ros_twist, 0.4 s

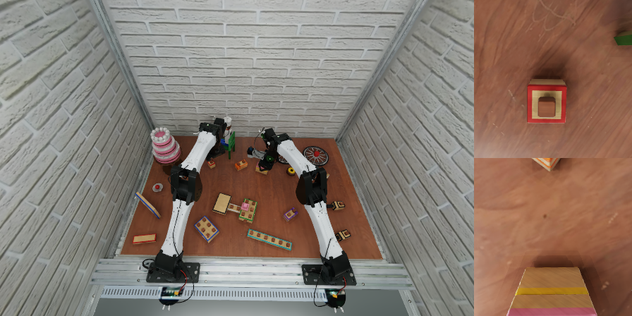R 492 -76 39, 9 23 -97, 93 -38 0, 31. L 506 188 105, 22 14 -96, 58 -82 1, 55. Camera -115 67 889, 62 0 -79, 1 -100 1

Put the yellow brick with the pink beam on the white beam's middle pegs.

right_twist: {linear: {x: -0.089, y: 0.115, z: 0.088}, angular: {x: 0.00, y: -0.02, z: 0.04}}
right_gripper: {position: 0.000}
left_twist: {linear: {x: 0.000, y: 0.000, z: 0.000}, angular: {x: 0.00, y: 0.00, z: 0.00}}
left_gripper: {position: 0.054}
